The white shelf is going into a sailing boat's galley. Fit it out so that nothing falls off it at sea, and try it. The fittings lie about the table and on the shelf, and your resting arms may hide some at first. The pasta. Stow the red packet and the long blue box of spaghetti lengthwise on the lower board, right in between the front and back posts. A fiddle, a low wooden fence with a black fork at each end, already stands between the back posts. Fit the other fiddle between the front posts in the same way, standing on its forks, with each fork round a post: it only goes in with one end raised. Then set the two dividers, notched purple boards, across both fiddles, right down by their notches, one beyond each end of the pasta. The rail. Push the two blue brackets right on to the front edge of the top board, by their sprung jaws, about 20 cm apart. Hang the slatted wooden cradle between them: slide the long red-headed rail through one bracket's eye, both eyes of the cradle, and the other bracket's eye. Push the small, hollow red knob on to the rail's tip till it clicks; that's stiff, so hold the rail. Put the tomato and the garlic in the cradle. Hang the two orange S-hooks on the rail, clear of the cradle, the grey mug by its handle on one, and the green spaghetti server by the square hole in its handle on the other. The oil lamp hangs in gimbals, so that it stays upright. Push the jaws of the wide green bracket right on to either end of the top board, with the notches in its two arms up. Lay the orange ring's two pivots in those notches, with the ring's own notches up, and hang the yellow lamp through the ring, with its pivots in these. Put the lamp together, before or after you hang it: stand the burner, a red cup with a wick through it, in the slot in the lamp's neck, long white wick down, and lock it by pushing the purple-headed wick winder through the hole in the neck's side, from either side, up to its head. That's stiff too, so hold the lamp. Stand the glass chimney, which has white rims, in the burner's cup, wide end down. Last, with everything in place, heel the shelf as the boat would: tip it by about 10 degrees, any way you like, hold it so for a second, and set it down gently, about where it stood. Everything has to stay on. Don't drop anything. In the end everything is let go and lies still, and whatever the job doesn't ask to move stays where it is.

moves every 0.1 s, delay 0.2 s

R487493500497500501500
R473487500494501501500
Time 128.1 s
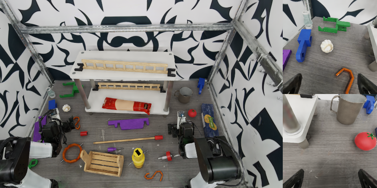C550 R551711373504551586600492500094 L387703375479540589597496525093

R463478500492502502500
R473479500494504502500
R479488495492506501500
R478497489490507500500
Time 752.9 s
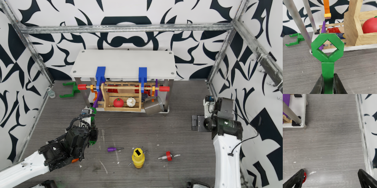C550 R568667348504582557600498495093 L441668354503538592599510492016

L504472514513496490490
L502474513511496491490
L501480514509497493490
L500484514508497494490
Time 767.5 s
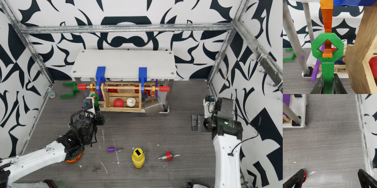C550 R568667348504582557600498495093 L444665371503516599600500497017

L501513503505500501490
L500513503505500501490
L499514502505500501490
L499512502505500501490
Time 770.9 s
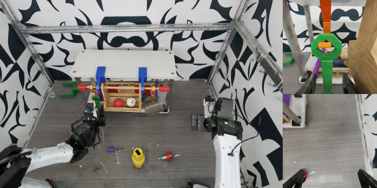C550 R568667348504582557600498495093 L444669373503506600600501497045

L500502500
hold
hold
hold
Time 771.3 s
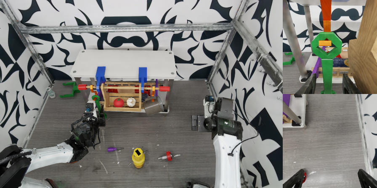C550 R568667348504582557600498495093 L444670373503506600600501497045

hold
hold
hold
hold
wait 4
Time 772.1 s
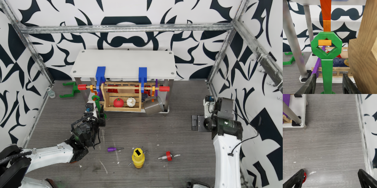C550 R568667348504582557600498495093 L444670373503507600600501497045

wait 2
L501499488
L501499476500501500500
L499497466
L497491462502500498500
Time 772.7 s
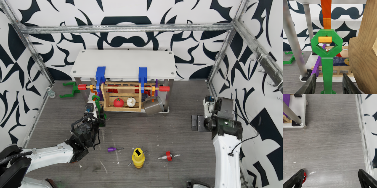C550 R568667348504582557600498495093 L444672371504509600600502496045

L496491462501500499500
L495497461498501501500
L498505472492504507500
L499512483487506512500
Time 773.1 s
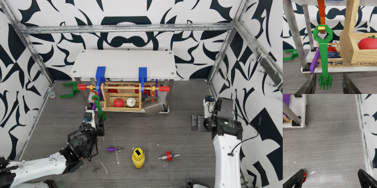C550 R568667348504582557600498495093 L445670358509507599600501491045

L501520491484508517500
L507521492482512518500
L509518492482514518500
L509517492482515517500
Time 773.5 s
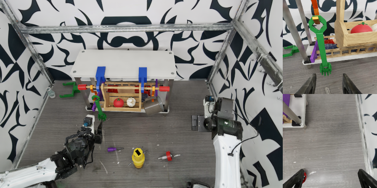C550 R568667348504582557600498495093 L446674353515522596598511482045

L509517491482515518500
L508517490482516518500
L508516490483516518500
L508517490483516518500
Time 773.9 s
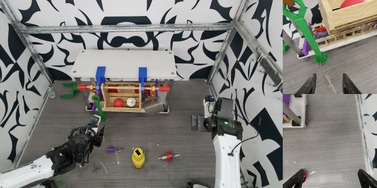C550 R568667348504582557600498495093 L448679351522542588592521467045

L509518490482516519500
L508517489482517518500
L507515489483517518500
L506515489483517517500
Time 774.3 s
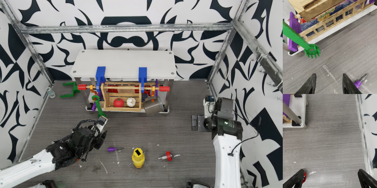C550 R568667348504582557600498495093 L451685348525561575582528450045

L507516489483517517500
L506515489483516517500
L506514488483516517500
L505514488483516517500
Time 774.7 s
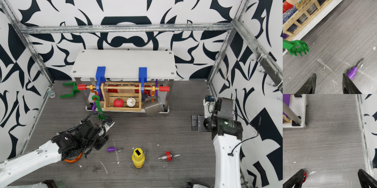C550 R568667348504582557600498495093 L453691346524577559568530433045

L504514488483517517500
L502514487483517517500
L501514487483517517500
L501514487483516517500
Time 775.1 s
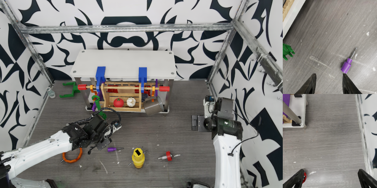C550 R568667348504582557600498495093 L456696343518590541552527419045

L501514486482516517500
L501514485482517518500
L498508487486513513500
L497507486487512512500
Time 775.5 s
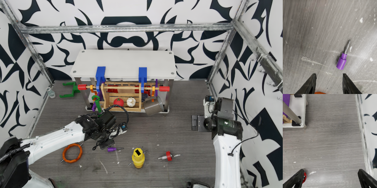C550 R568667348504582557600498495093 L458702342507597524537519409045

L497505485488511511500
L499506487488511511500
L498505488490509509500
L497504488490509509500
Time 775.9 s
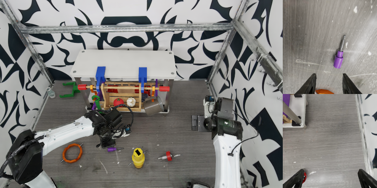C550 R568667348504582557600498495093 L459705341500599514527513405045

L498503488490509509500
L499503488490510510500
L499505487489510511500
L496502488491508509500
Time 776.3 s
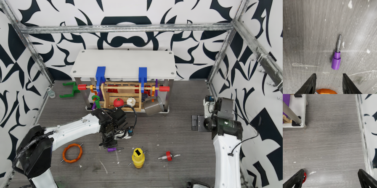C550 R568667348504582557600498495093 L460707340494600507521508403045

L494500489493506507500
L493497490495504505500
L494496491496503504500
L495496492496503503500
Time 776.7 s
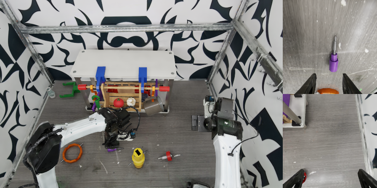C550 R568667348504582557600498495093 L460708339489599503516505401045

L496496492496503503500
L496496493496503503500
L496496493496503503500
L496497493497502503500
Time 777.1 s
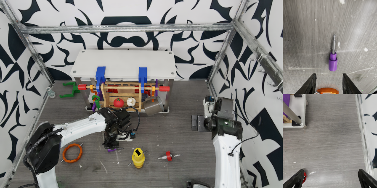C550 R568667348504582557600498495093 L460708339489599502516504401045

L495497493497502503500
L495497493497502503500
L495497493497502503500
L495497493497502503500
L495497493497502503500
L496497494497502503500
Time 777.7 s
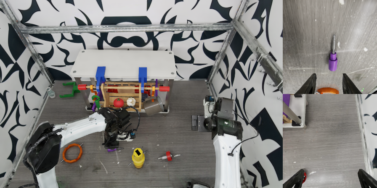C550 R568667348504582557600498495093 L460708339489599502515504401045

L497498495498502502500
L499498497
L499500498
hold
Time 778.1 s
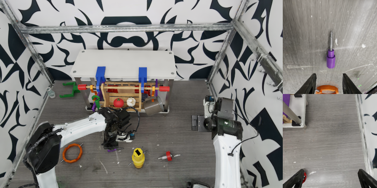C550 R568667348504582557600498495093 L459708337487599500514502401045

hold
L500503500500500500500
L499507501500499500500
L496518500500497499500
L494528499500497499500
L493526498500497500500
L497523501501497499500
L499521504501497498500
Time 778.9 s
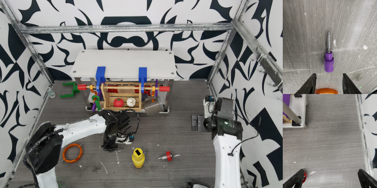C550 R568667348504582557600498495093 L457713336486599499514501401045

L498520502501497499500
L496519502
L497517502
L497516502
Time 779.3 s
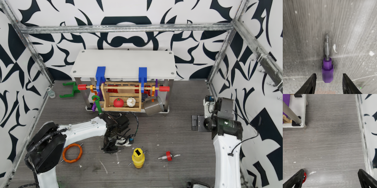C550 R568667348504582557600498495093 L457717336488599500514502401045

L496516502
L496508501499498501500
L497501500498499502500
L498499500
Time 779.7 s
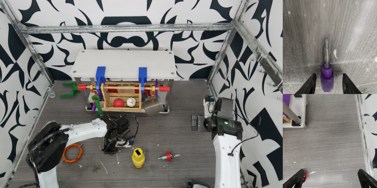C550 R568667348504582557600498495093 L457720336488599501514502401045

L498499500
L498500500
L497501500
L497502500
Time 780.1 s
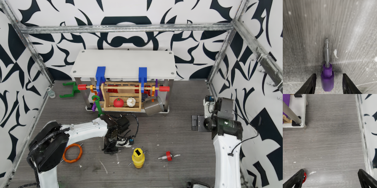C550 R568667348504582557600498495093 L457719336487599500514502401045

L498502501
L498502501
L498502501
L498502501
L498502501
L498501500
hold
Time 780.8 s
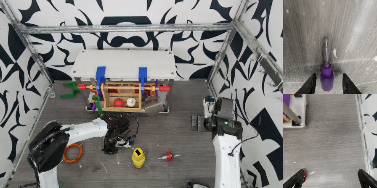C550 R568667348504582557600498495093 L457720336487599499514501401045

hold
hold
L499500501500499500460
L500500501500499499460
L500500501500500499477
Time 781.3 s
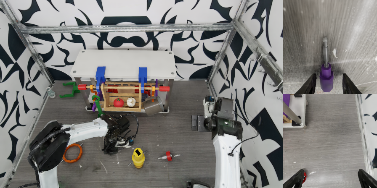C550 R568667348504582557600498495093 L457720336486599499514501401024

L500500501500500500482
L500500501501500500482
L500500501501500500482
hold
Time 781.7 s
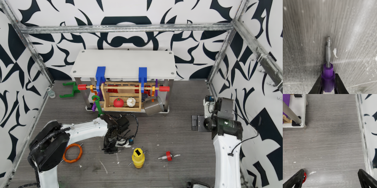C550 R568667348504582557600498495093 L457720336487599499515501401019

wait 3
L500483500
L500466500
L501456499501497499490
L500451498501495498490
L498466492501487499490
L498482488499480500490
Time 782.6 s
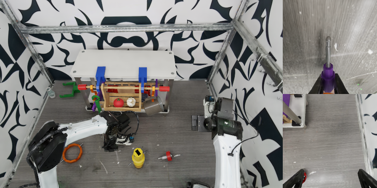C550 R568667348504582557600498495093 L458711337488599499516501401019

L498494487499474500490
L499497488500472499490
L500497488500471499490
L500498487500470499490
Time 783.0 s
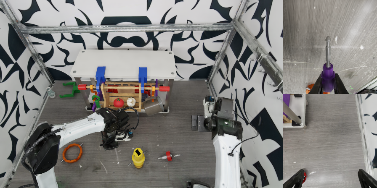C550 R568667348504582557600498495093 L458708335488599497536502407019

L500496487500470499490
L500495487501470499490
L500494487501470499490
L500493487501470499490
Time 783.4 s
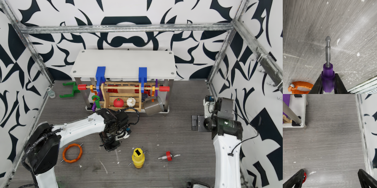C550 R568667348504582557600498495093 L458709333489599493561502421019

L500492488501470499490
L499493488501470500490
L499493489501470500490
L498493489501470500490
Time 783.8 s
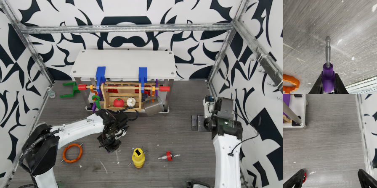C550 R568667348504582557600498495093 L458708331491599491581502441019

L498493490501470500490
L498493491501470499490
L499494493501470499490
L499495494502470499490
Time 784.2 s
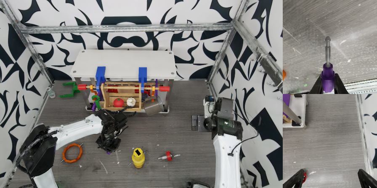C550 R568667348504582557600498495093 L458708329493599489594503466019

L500496497502470499490
L500497498502470498490
L501498501502470498490
L501499502501470497490
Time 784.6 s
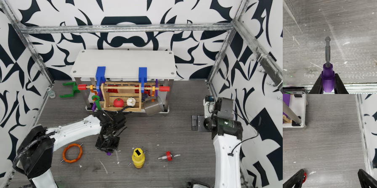C550 R568667348504582557600498495093 L458707328496599489600504493019

L501500505501470497490
L501502506501470497490
L503503506501472497490
L504505507501473497490
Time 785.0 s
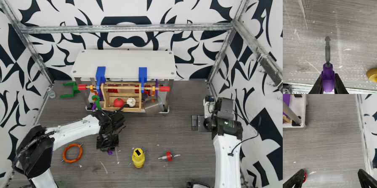C550 R568667348504582557600498495093 L458708330500599488598503521019

L504508508500475497490
L503512509499476497490
L502517506499483498490
L501521502499490499490
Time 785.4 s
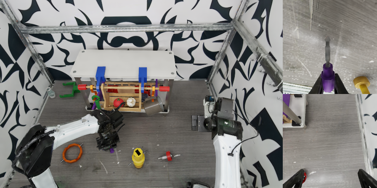C550 R568667348504582557600498495093 L460710333506599490590499544019

L500521499499495500490
L500515499499497499490
L500513499
L500512499
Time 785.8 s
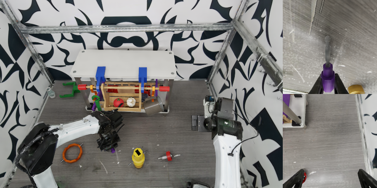C550 R568667348504582557600498495093 L460715334507599490586499550019

L499514498
L498514498
L498514497
L498512498
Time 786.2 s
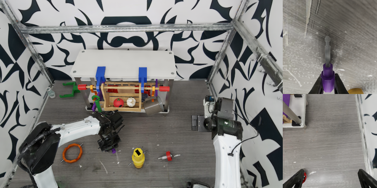C550 R568667348504582557600498495093 L460717334508599490586498551019

L498509498
L498507498
L497506497
L497505496
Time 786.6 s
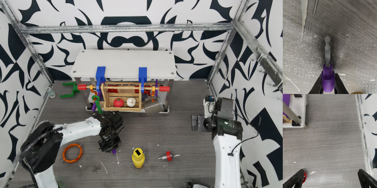C550 R568667348504582557600498495093 L461719334508599491586498551019

L496505496
L496505496
L497505496
L497505496
L497505496
L497505496
L496505496
L497504497
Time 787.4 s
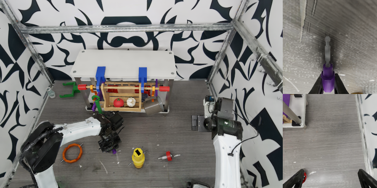C550 R568667348504582557600498495093 L461719334508599491586497551019

L498503498
L499502499
L499502499
L499502499
L499502499
L498502499
L499502499
L498502499
L499502499
L499502499
L499502499
L498502499499500501522
L498502499499500501522
L498502499499500501518
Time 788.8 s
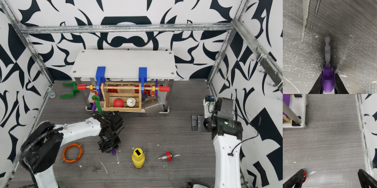C550 R568667348504582557600498495093 L460720334508599490586498551022

hold
hold
hold
hold
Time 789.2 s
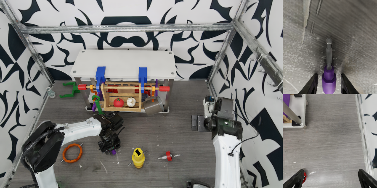C550 R568667348504582557600498495093 L460721333507599489586499552040

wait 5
R490503495502494502500 L499484501
R479505489504488503500 L499469502
R476506488505486504500 L500463504
R470505487507483505495 L498453505504500498500
R465506488508480506500 L492450503505501499500
R469507490506482505500 L491459501504502500500
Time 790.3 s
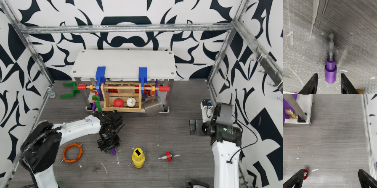C550 R563669344497580560600501504091 L459714334507599488585500552040

R470505491507482505500 L480465502507504503500
R470504492507482505500 L469472502510505505500
R469506490507481505500 L461474502513506506500
R468505490507481505495 L457473503515507506500
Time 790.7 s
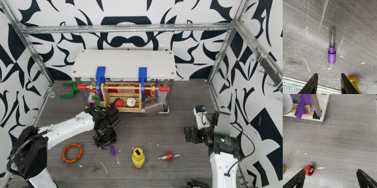C550 R555671340484576563598504520089 L455703334506600492586498552040

R468504490507481505495 L457474506515509507500
R468504490507481505500 L457475509515510507500
R476503493505485505500 L468482508512508506500
R476503492505485505500 L468482509512509506500
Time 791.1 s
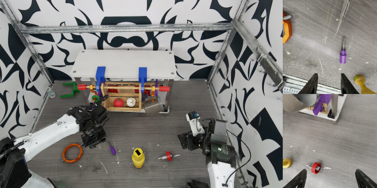C550 R547673336471572563593506536084 L442695335503600505588495547040

R474503491506484505500 L466481510513510506500
R470506488506482505500 L460477512514510507500
R476504491505486505500 L469480510512508506500
R476502492505486505495 L470480511512510506500
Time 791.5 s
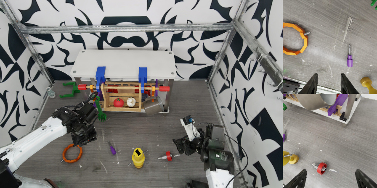C550 R540675333461567563587506549084 L432690336500599515590494542040

R475502491506485505495 L468481511512511506500
R471504488506483506500 L460478513514511507500
R477503490505487505500 L471480511513509506500
R477502491505487505500 L472480512513511506500
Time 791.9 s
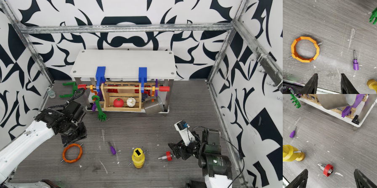C550 R534676330451563560580506560080 L421685338497597524593494537040

R475502490506486505500 L469481514513511507500
R472504488506484506500 L462478516515511507500
R478502491504487505500 L473480515514510505500
R479501491504488505495 L475478516514513505500
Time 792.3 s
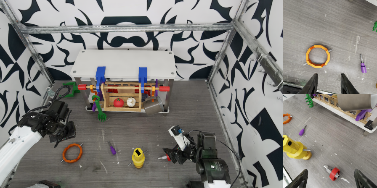C550 R527678326441559555571505570080 L410680339494595531595496532040

R476501490505487506495 L474478518514514506500
R472504487506484507500 L466475520516514506500
R479502491504488506500 L477477519515512505500
R479499492504489506500 L477475520516514506500
